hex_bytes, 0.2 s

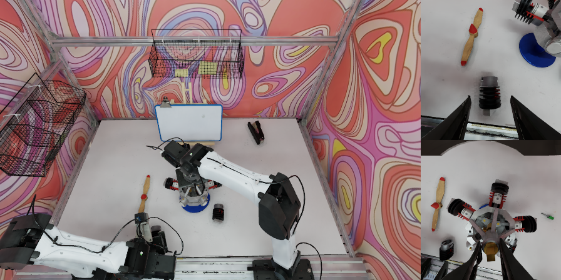R -67 721 400, -8 95 30, 97 0 26, 28. L -203 812 224, -5 76 65, 97 -11 20, 61. Camera 881, 0 77 64, 100 0 0

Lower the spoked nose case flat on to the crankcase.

7FB7F18057F88047FCFFF8008008008008008004AB
